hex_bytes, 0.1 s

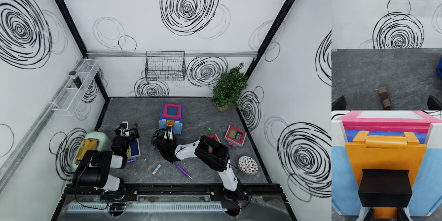R 31 812 484, 14 27 95, 99 -1 -14, 26. L -232 755 486, 5 16 99, 100 -4 -5, 94. Camera 888, 0 77 64, 100 -1 0

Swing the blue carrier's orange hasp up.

7FD8037E9800800800C4E800800800800800800000
